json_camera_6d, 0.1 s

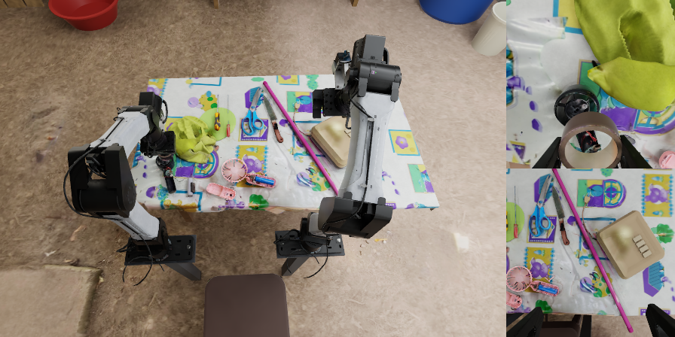R 212 -156 725, -3 -1 100, 100 -2 3, 93. L -298 -57 930, -5 30 95, 99 -8 8, 52. Camera 885, 1 -47 -88
{"right": {"position": [0.212, -0.156, 0.725], "rotation": [-0.020, -1.000, -0.012, 0.999, -0.020, 0.035], "gripper": 0.093}, "left": {"position": [-0.298, -0.057, 0.930], "rotation": [-0.101, -0.950, 0.297, 0.994, -0.082, 0.076], "gripper": 0.052}}

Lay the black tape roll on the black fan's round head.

{"right": {"position": [0.212, -0.156, 0.725], "rotation": [-0.019, -1.000, -0.010, 0.999, -0.019, 0.035], "gripper": 0.095}, "left": {"position": [-0.319, -0.055, 0.940], "rotation": [-0.040, -0.948, 0.316, 0.999, -0.031, 0.033], "gripper": 0.046}}
